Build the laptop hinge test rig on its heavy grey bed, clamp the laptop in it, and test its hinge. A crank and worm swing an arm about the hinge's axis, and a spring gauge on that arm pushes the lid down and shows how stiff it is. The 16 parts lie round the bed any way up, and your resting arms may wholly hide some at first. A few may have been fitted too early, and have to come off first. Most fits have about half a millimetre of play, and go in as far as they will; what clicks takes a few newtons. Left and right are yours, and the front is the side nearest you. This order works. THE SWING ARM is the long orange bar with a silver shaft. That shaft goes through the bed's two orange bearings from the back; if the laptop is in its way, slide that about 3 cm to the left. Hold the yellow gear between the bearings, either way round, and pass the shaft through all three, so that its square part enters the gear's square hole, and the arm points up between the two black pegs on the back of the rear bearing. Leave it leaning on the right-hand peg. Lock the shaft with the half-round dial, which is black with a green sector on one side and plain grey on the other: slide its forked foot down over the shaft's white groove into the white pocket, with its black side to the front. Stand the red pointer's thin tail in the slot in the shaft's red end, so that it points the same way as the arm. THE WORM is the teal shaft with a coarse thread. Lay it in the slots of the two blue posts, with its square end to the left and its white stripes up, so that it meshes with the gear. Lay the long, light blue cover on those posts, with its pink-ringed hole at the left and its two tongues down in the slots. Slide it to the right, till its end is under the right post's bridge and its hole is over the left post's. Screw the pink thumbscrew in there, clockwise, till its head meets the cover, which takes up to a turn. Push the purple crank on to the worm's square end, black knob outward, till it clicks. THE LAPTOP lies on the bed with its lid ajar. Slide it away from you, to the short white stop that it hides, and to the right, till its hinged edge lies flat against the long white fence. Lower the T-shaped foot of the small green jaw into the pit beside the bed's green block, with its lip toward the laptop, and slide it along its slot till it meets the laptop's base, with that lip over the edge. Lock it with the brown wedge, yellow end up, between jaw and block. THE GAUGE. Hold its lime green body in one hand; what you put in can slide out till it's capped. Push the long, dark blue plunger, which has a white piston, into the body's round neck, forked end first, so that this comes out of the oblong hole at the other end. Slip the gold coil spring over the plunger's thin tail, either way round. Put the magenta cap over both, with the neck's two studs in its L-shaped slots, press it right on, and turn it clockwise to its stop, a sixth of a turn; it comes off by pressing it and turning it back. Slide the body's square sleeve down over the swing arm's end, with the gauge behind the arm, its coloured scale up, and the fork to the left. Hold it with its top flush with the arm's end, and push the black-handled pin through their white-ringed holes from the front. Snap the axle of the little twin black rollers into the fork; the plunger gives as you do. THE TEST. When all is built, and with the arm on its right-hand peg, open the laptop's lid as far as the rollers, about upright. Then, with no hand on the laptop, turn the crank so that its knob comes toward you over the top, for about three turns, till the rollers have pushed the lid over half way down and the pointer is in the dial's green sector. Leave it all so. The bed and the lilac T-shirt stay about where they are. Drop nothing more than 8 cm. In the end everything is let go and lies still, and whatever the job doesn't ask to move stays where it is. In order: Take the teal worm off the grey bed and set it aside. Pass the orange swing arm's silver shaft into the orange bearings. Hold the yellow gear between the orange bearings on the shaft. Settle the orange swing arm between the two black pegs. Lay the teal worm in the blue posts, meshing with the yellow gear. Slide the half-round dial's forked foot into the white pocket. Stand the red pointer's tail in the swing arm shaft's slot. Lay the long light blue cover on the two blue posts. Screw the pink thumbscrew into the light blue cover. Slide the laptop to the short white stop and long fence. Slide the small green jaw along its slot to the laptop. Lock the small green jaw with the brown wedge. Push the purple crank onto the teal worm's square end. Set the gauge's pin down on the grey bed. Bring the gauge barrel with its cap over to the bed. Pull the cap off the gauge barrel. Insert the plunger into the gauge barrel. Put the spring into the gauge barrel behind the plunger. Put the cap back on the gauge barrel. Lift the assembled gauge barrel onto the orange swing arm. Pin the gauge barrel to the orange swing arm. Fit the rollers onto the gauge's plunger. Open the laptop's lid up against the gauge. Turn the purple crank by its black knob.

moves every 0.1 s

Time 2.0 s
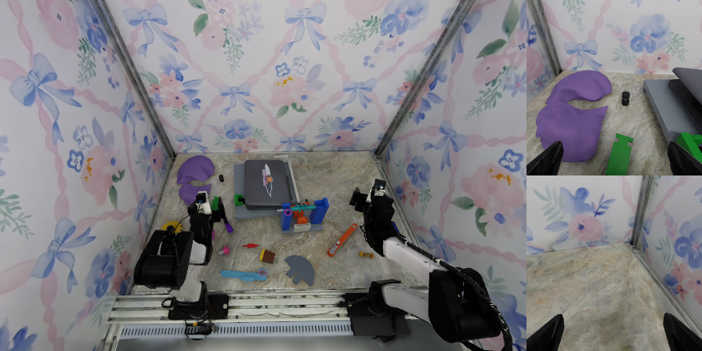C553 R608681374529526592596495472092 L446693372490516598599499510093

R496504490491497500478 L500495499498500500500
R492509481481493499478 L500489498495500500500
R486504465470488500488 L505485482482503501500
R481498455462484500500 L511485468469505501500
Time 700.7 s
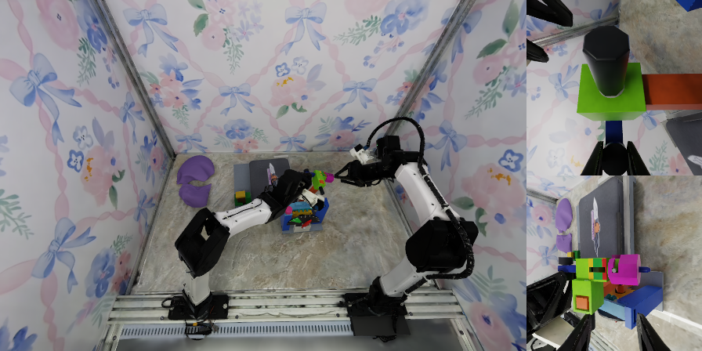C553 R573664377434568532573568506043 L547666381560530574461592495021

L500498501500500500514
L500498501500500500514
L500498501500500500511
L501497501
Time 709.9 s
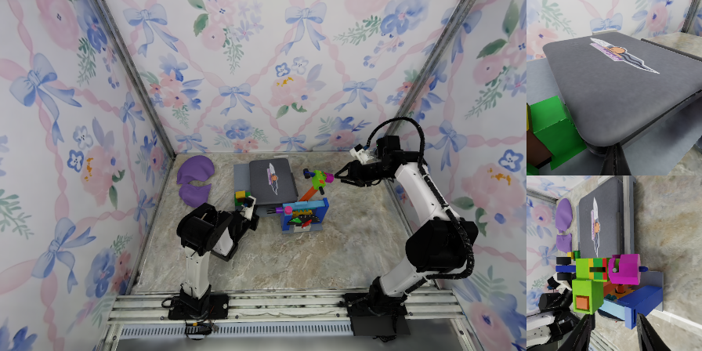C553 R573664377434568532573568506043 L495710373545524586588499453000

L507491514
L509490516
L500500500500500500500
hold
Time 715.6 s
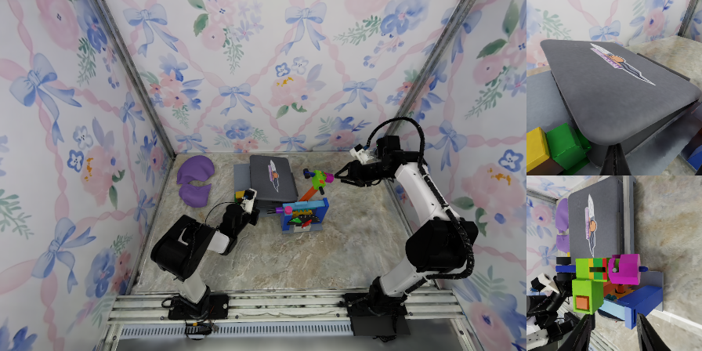C553 R573664377434568532573568506043 L496698373546527584588499452000

L496500496504499498500
L495505495503499499500
L494508493
L493512492
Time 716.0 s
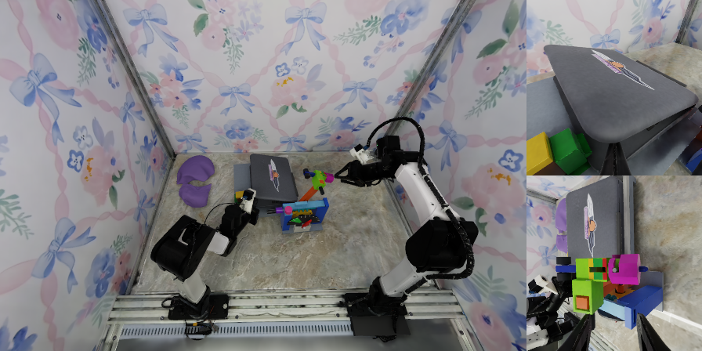C553 R573664377434568532573568506043 L496696373546523586588499452000

L494518493
L494523494
L495527494497500502500
L495529494496500502500
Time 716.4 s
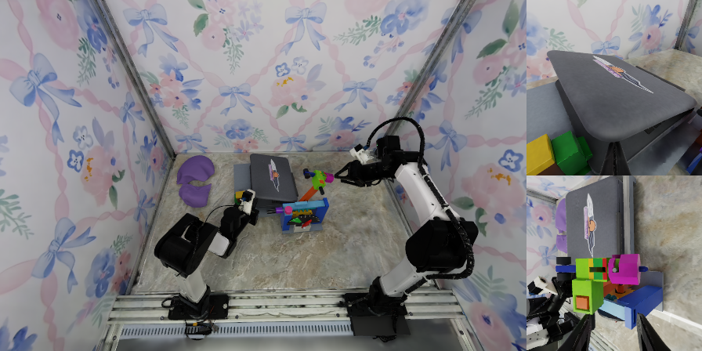C553 R573664377434568532573568506043 L496695373547518587588499453000

L497529496495500503500
L499528497494500503500
L500527498493500504500
L501527501493500504500
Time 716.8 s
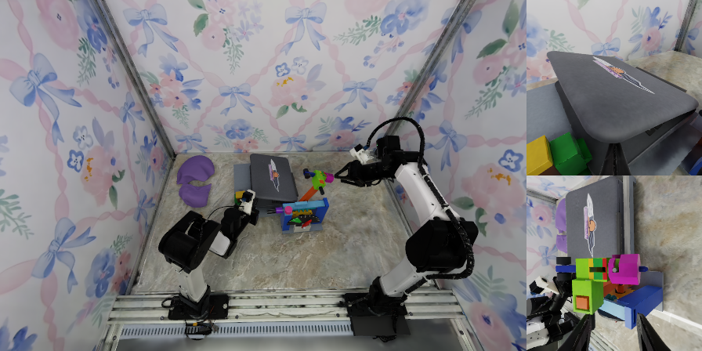C553 R573664377434568532573568506043 L496696373547517587588499453000

L502526503493500504500
L503526504493500504500
L501525501493500504500
L501525501493500504500
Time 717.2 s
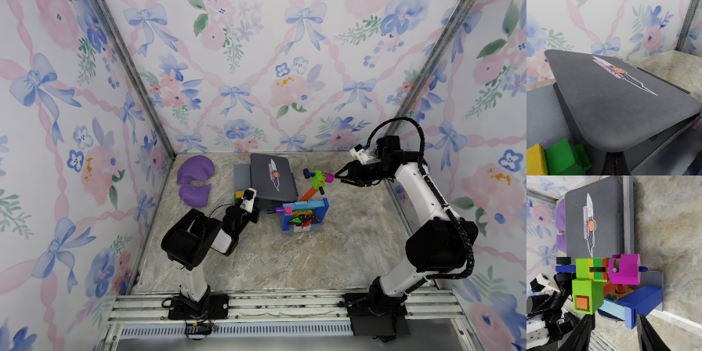C553 R573664377434568532573568506043 L497696375547517587588499453000

L501525502493500504500
L503524504493500504500
L502524503493500504500
L502524503493500504500
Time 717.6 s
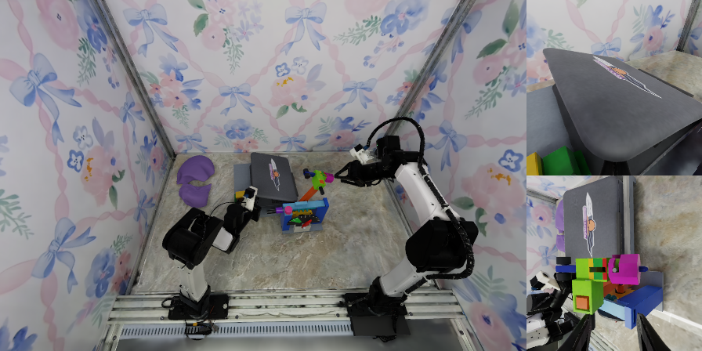C553 R573664377434568532573568506043 L498696377547517587588499453000

L502524504493500504500
L503525505493500504500
L502525503493500504500
L502525503493500504500
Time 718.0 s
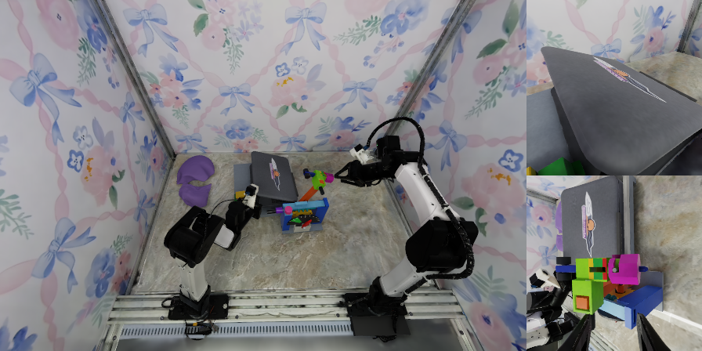C553 R573664377434568532573568506043 L499696380546517587588500453000

L502524503493500504500
L502525502493500504500
L501526499493500504500
L500527497493500504500
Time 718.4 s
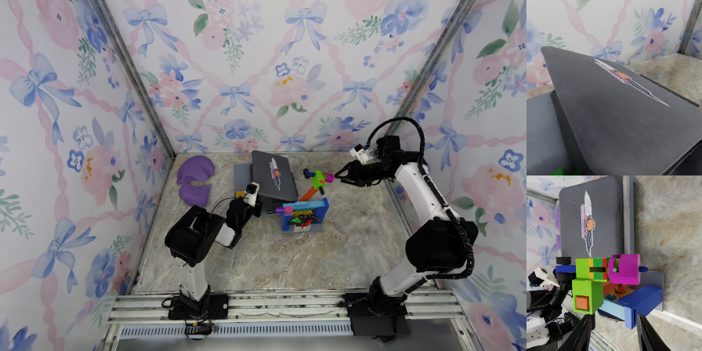C553 R573664377434568532573568506043 L500695381546516587588500453000

L500528496492500504500
L500528496492500504500
L500528496492500504500
L500527495492500504500
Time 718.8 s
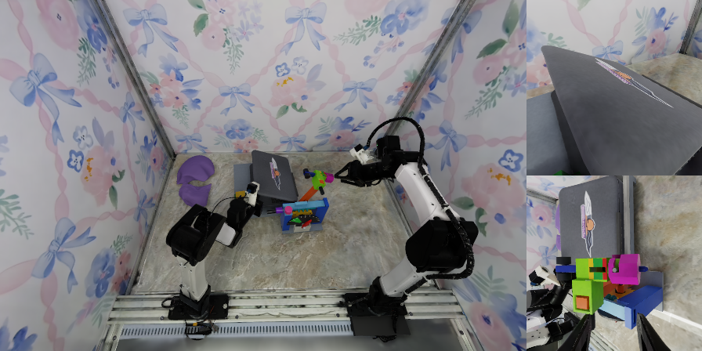C553 R573664377434568532573568506043 L500695382546516587589500454000

L499526493493501504500
L498525492493501504500
L497523493493501503500
L496519493494500503500
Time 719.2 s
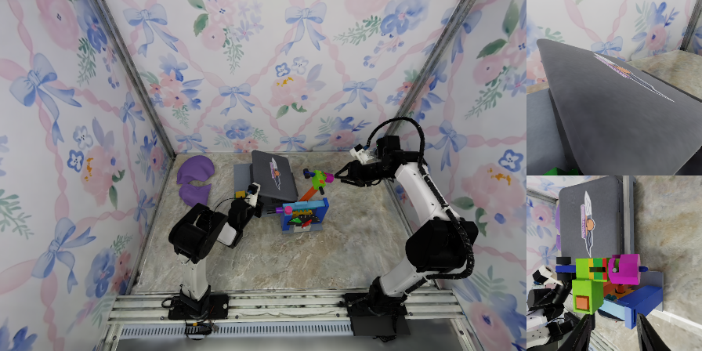C553 R573664377434568532573568506043 L500698382546518587589500454000

L496516494494500503500
L497513495495500502500
L498509497497500502500
L499505498
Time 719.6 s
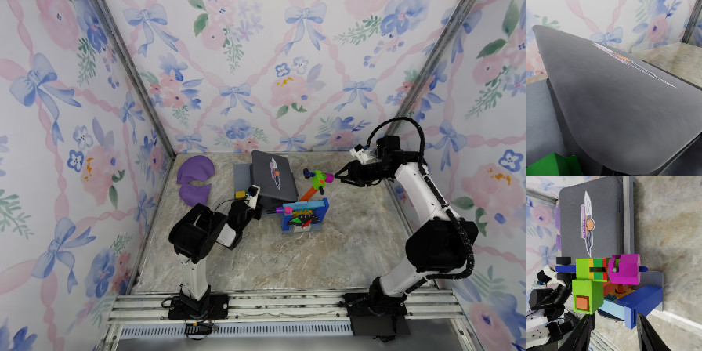C553 R573664377434568532573568506043 L500701381545523586589500454000

L499502499
hold
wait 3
L494497501
L489496500
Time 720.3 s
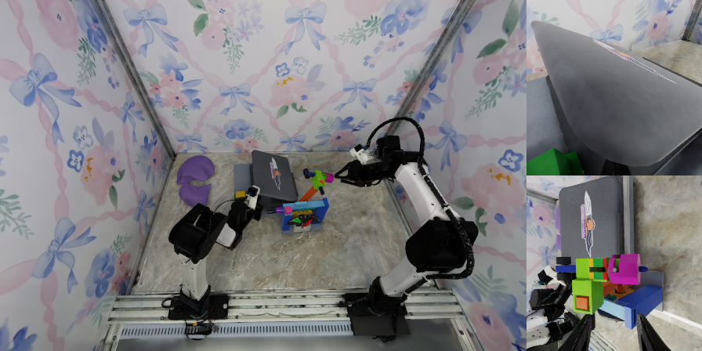C553 R573664377434568532573568506043 L499702380545524586589500454000

L487494499
L486489499
L496475499502501499500
L505464499503502498500
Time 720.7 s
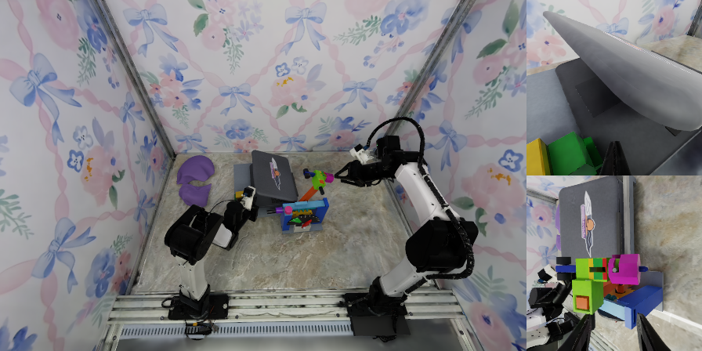C553 R573664377434568532573568506043 L495702380544526586589499455000

L511458500504502498500
L512460502503502499500
L515463503
L514464503
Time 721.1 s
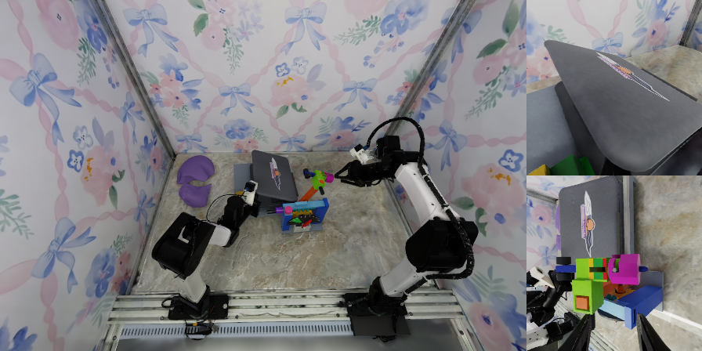C553 R573664377434568532573568506043 L498693379545526585588499453000

L515463503
L519454505504500498500
L524445507506501496500
L527437508509501494500
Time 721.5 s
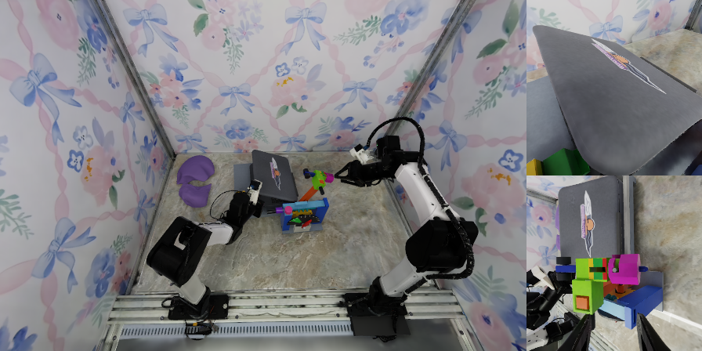C553 R573664377434568532573568506043 L500694378542537583589501454000

L530429510512501492500
L524429512514500490500
L519430513516500488500
L521424514517500487500
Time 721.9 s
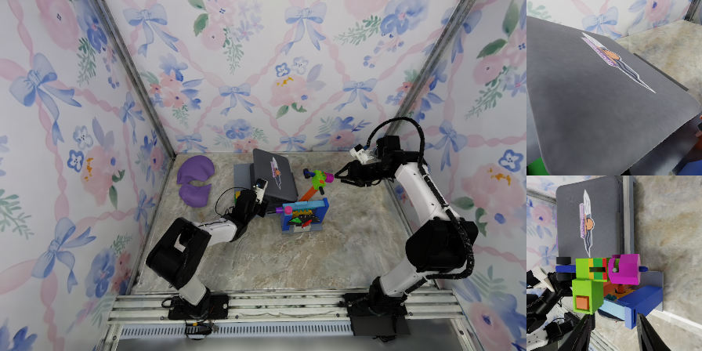C553 R573664377434568532573568506043 L504694378541542581589502454000

L520424515518500487500
L519424515518500487500
L515426515519500486500
L514427515519500486500
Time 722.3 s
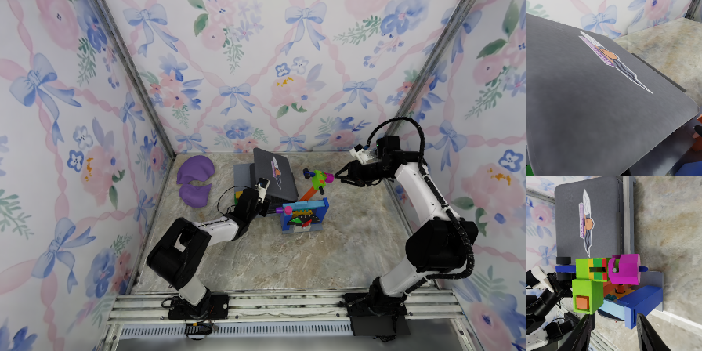C553 R573664377434568532573568506043 L505693378541544580589502454000

L514426515519501486500
L514426515519501486500
L513429514519500486500
L518427515518500486500
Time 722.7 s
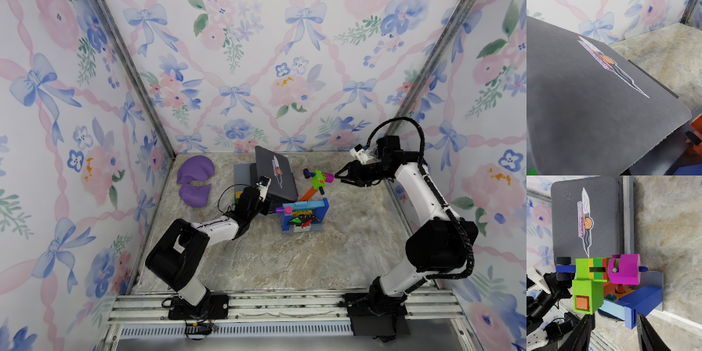C553 R573664377434568532573568506043 L508689378543541581588502452000

L524427515517499487500
L527433514515499489500
L526447511511498492500
L525467505506499495500
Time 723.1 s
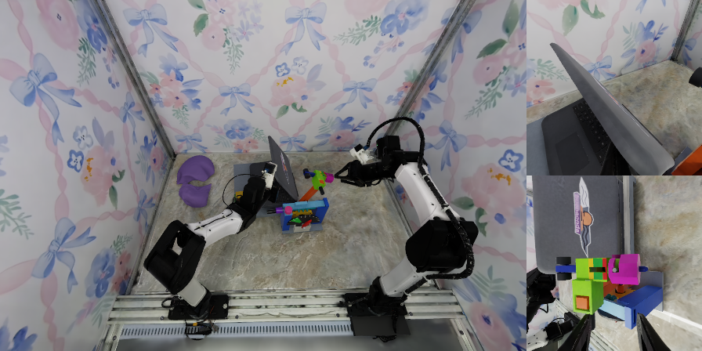C553 R573664377434568532573568506043 L515668383544524586589501454000

L527485501
L529500498
L532510498496502503500
L535523498493503505500
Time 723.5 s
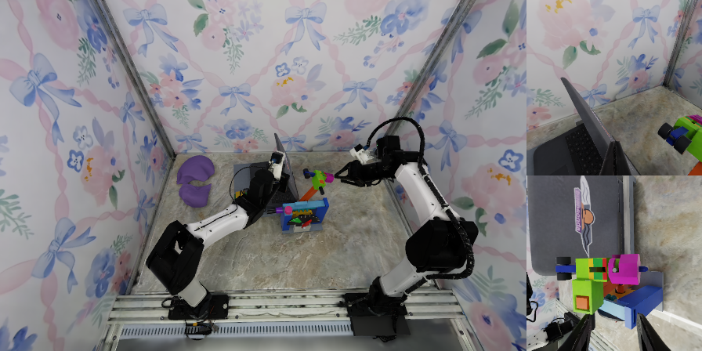C553 R573664377434568532573568506043 L524652384547511588588498453000

L531540500490501508500
L523552504488499511500
L518555505488498512500
L515555504488498512500
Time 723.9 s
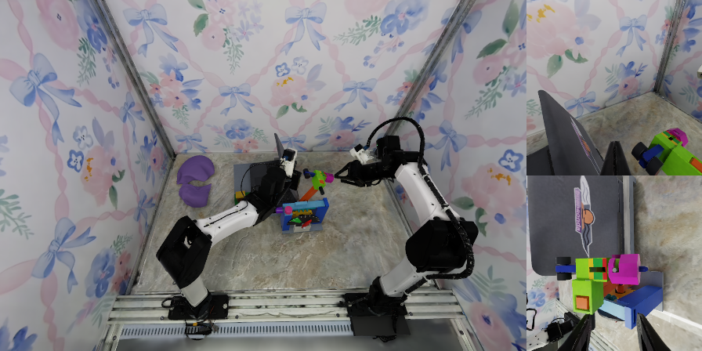C553 R573664377434568532573568506043 L533649384549509587587497451000

L509555503488498512500
L507556503488498512500
L507556503488498512500
L509557503488498512500
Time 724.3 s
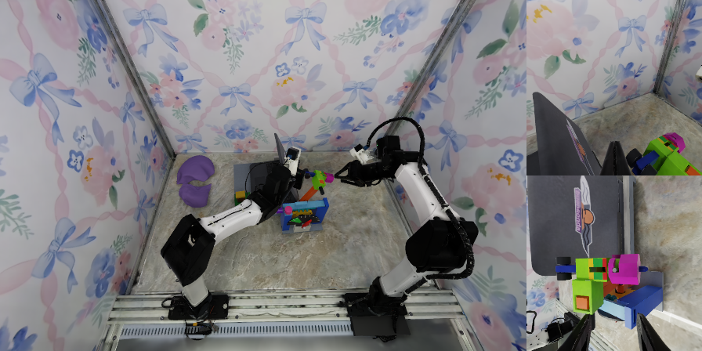C553 R573664377434568532573568506043 L536649385548510587588496452000

L509557503489499512500
L509557503489499512500
L508557503489499512500
L506556503489499512500
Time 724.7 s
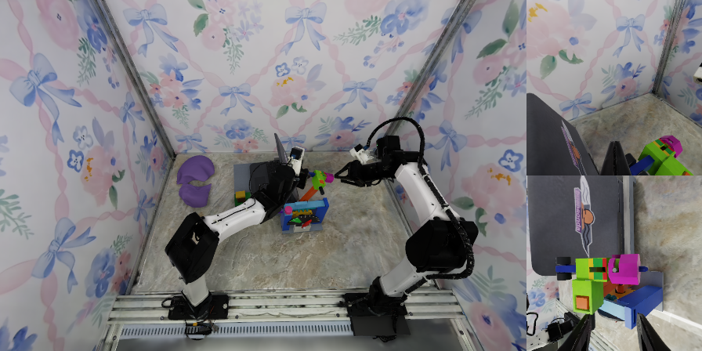C553 R573664377434568532573568506043 L539649385548510587588496452000

L503556502489499512500
L501557502489499512500
L501557502489499512500
L501557502489499512500
L501557502489499512500
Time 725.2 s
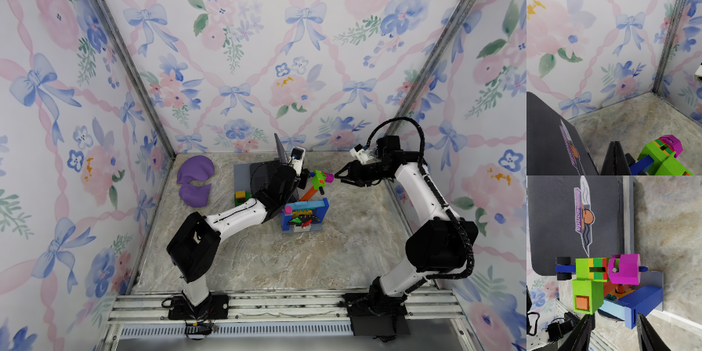C553 R573664377434568532573568506043 L539651385548512587588496453000

L500552501490499511500
L499539499492500509500
L498522497495500505500
L498509498
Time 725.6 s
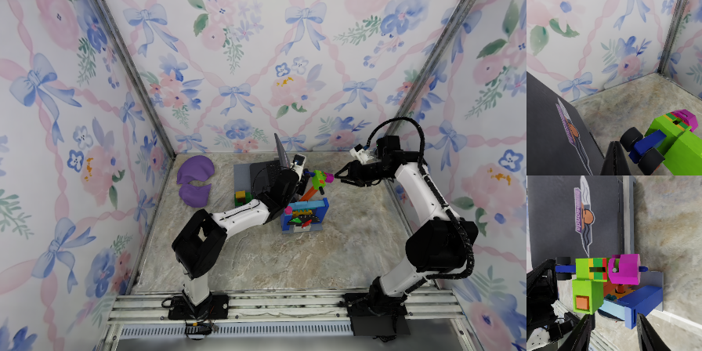C553 R573664377434568532573568506043 L539662386546523586588500453000

L499503499
hold
L500498500
L500497500
L500497500
L500497500
L500497500
L500498500
L500497500
L500498500
L500498500
L500498500
L500497500
L500498500
L500497500
L501498494
L501500489
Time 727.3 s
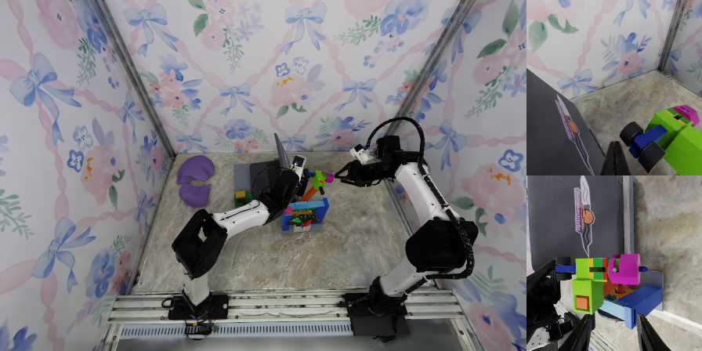C553 R573664377434568532573568506043 L539664385546525585588500453000

L501501479
L501497472
L495491467503499498500
L489487467504498497500
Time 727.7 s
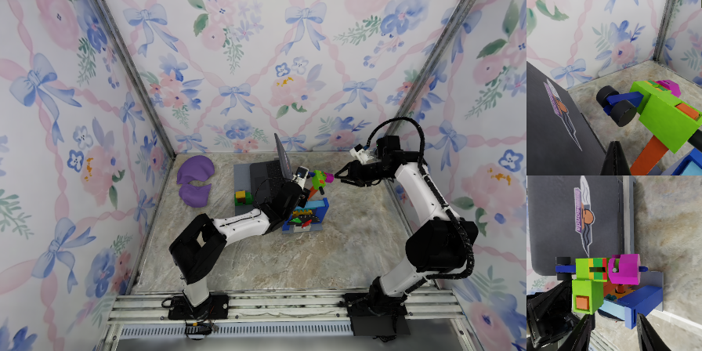C553 R573664377434568532573568506043 L540669375547528584587502451000

L475489478504497496500
L464491489503497496500
L459494497503497497500
L461495501503498497500
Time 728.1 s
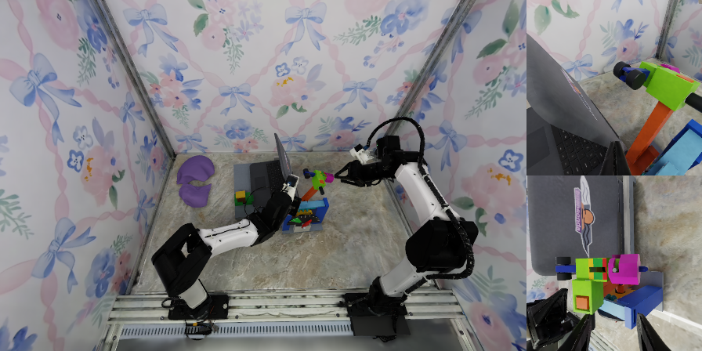C553 R573664377434568532573568506043 L530671369544526586589501454000

L474494501503500497500
L482496499502502497500
L485497498502502498500
L484498499502502499500
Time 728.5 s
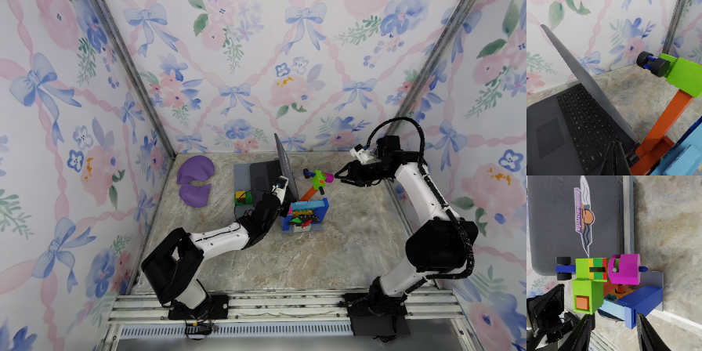C553 R573664377434568532573568506043 L523673368544526586589500455000

L487496500503502499500
L490494500503502499500
L492494499503502499500
L492494499503502499500
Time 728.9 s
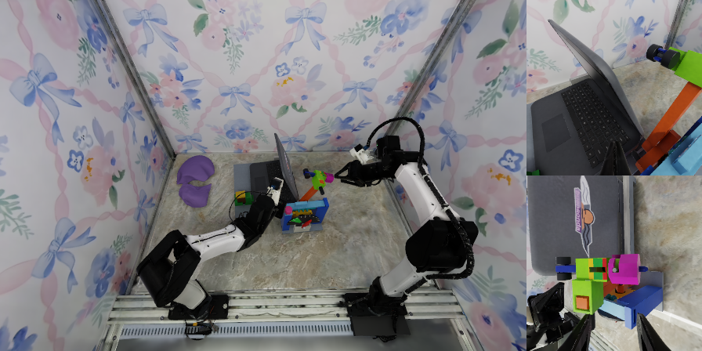C553 R573664377434568532573568506043 L519674368544526586589499455000

L492495500503502499500
L493494500503502500500
L494494500503502500500
L493494500503501500500
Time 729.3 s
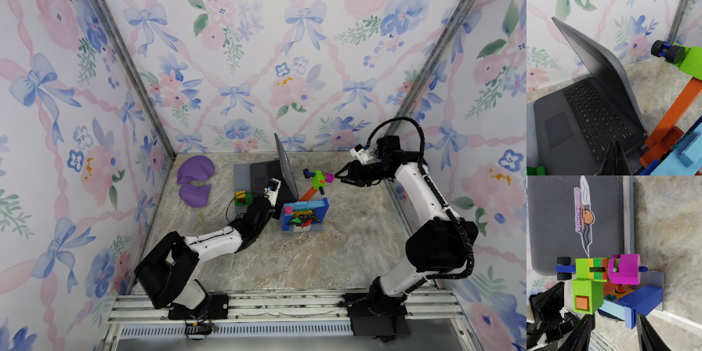C553 R573664377434568532573568506043 L517675368544525586589499454000

L495493500503501500500
L496493501
L498492501
L499492501
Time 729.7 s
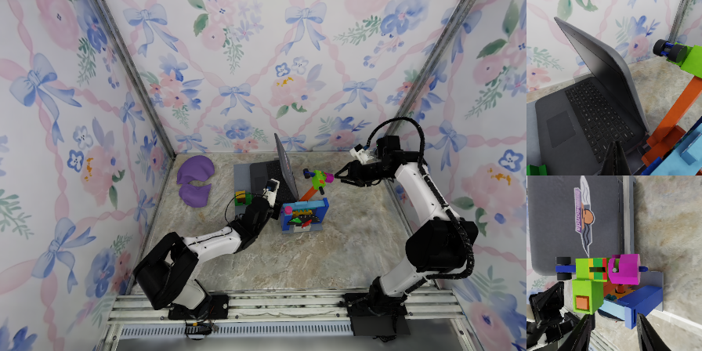C553 R573664377434568532573568506043 L516675368544525586589499455000

L499492500
L499493500
L499493501
L499496501
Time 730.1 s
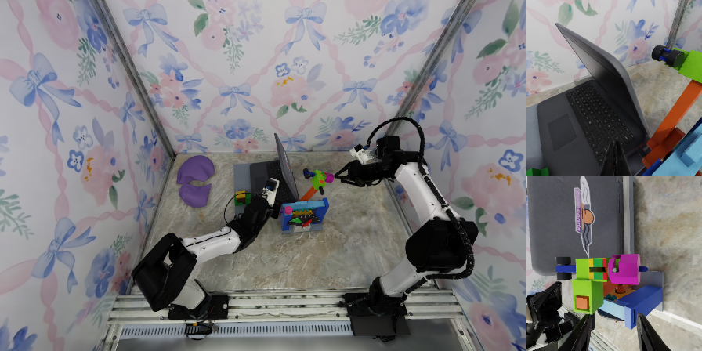C553 R573664377434568532573568506043 L516673368545523586589500454000

hold
hold
hold
L500501509
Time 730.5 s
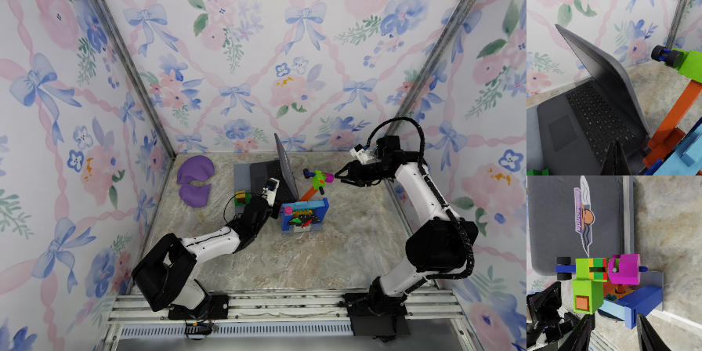C553 R573664377434568532573568506043 L516673368545523586589501454000

L499501518
L499502527
L502503531
L505503531
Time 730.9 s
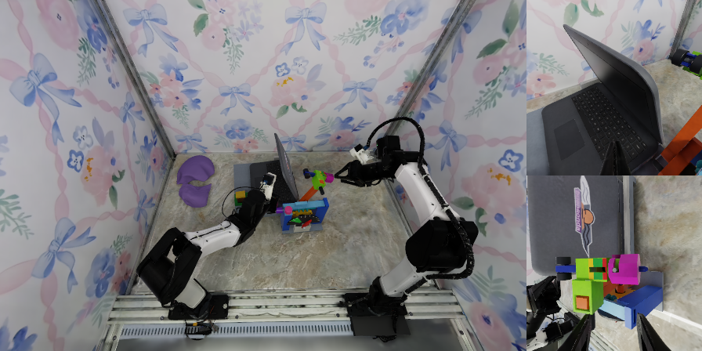C553 R573664377434568532573568506043 L513674375543523587589500455000

L505503530
L505502530
L505503530
L513498521
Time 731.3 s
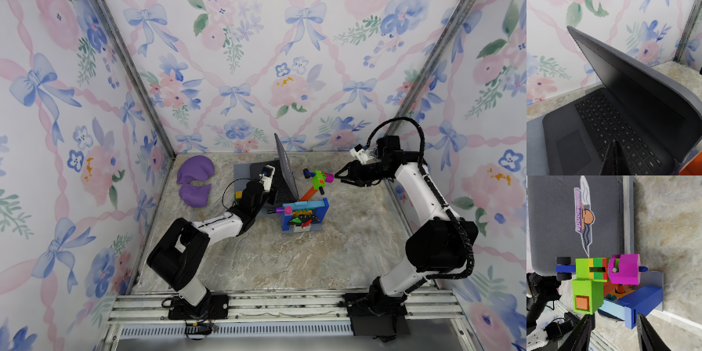C553 R573664377434568532573568506043 L513674384544523587589500455000

L522493512500503499500
L526491505
L527494503
L526501502496501502500
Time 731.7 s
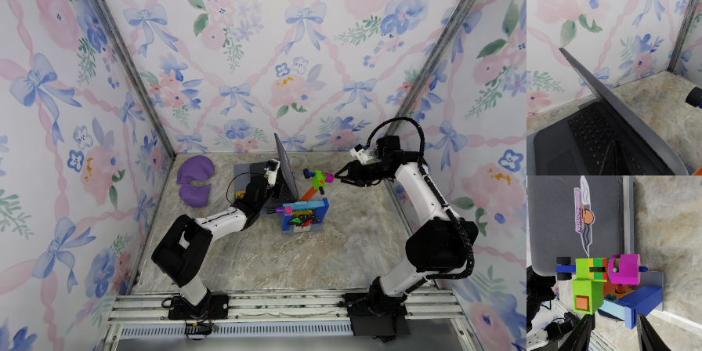C553 R573664377434568532573568506043 L519668386547518586588500452000

L523506504495499503500
L522508505495498503500
L523506504495499502500
L528503502496501501500
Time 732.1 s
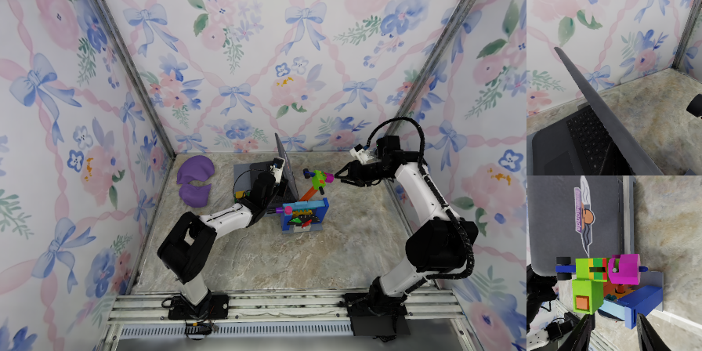C553 R573664377434568532573568506043 L522668388543522588590502456000

L532499500497502499500
L536497498498503498500
L538496497499504498500
L532498497499504498500
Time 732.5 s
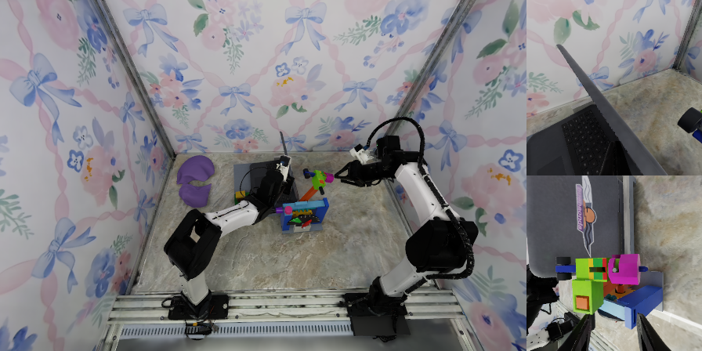C553 R573664377434568532573568506043 L527667390541523588590503457000

L531500497498504498500
L530501496498504498500
L531501497498504498500
L526502496498504498500
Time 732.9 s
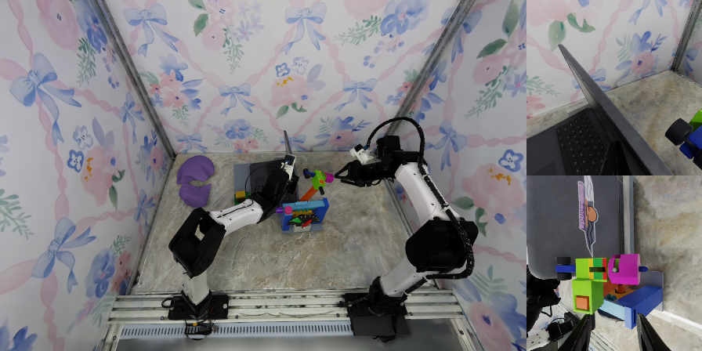C553 R573664377434568532573568506043 L531666390541523588590503457000

L525503496498504498500
L525504496498504498500
L528503496498504498500
L528504496498504498500
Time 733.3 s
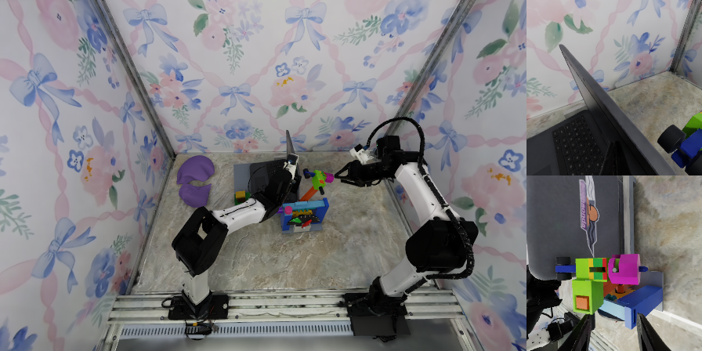C553 R573664377434568532573568506043 L533666390541523588590503457000

L526504496498504498500
L522505496498504498500
L520505495498504498500
L519505495498504498500
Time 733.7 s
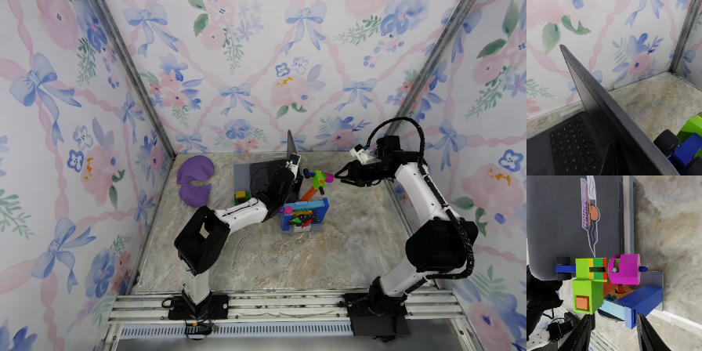C553 R573664377434568532573568506043 L535666391541522588590503457000

L518505495498504498500
L518505495498504498500
L516505495498504499500
L512505495498504500500
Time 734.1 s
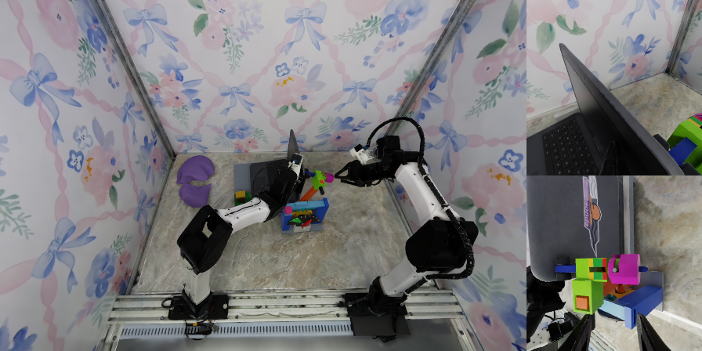C553 R573664377434568532573568506043 L538666390543522588590501456000

L507505496498503500500
L505504497498503500500
L504504497
L504504497
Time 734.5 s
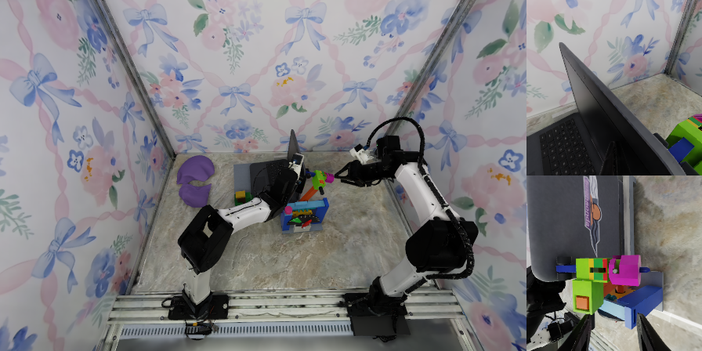C553 R573664377434568532573568506043 L538666390543522587590500456000

L504504497
L503504498
L503504498
L503503498
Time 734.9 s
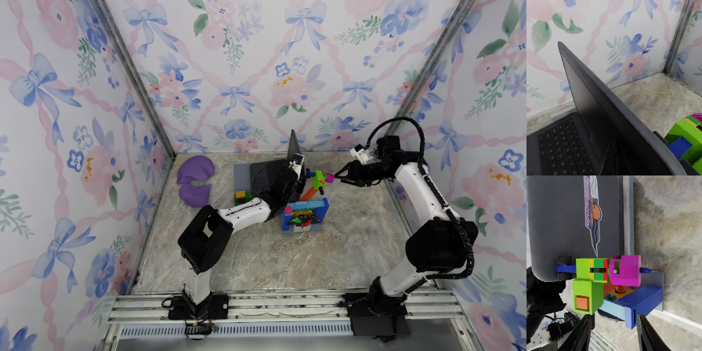C553 R573664377434568532573568506043 L539666390544523587589500455000

L500503496
L498503494
L494503489
L491502485
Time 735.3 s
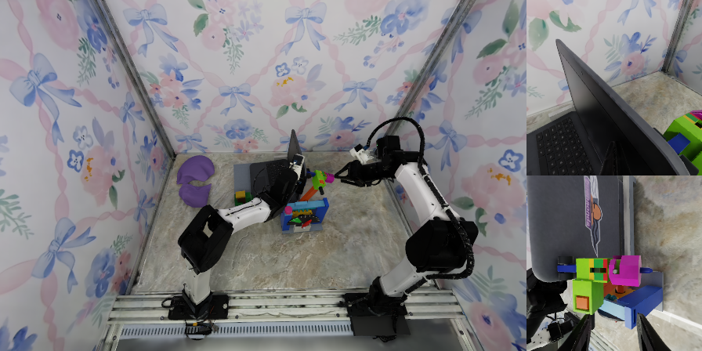C553 R573664377434568532573568506043 L539668389545524586588500453000

L485501479
L479491477503499499500
L468483475507502504534
L458478477512504508534
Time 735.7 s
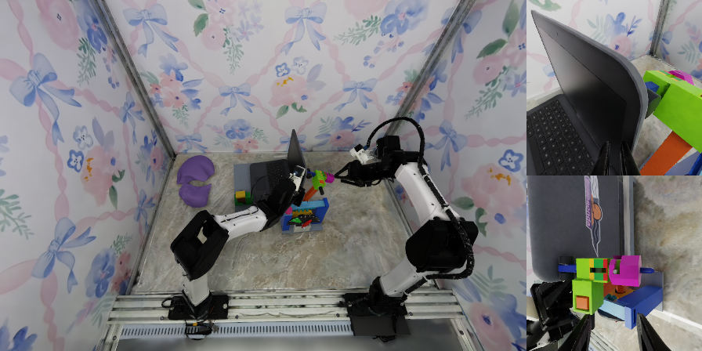C553 R573664377434568532573568506043 L538674378552530580583502445022

L451474481521512516523
L452474482527519523500
L447477486535523527500
L445479487540524529500
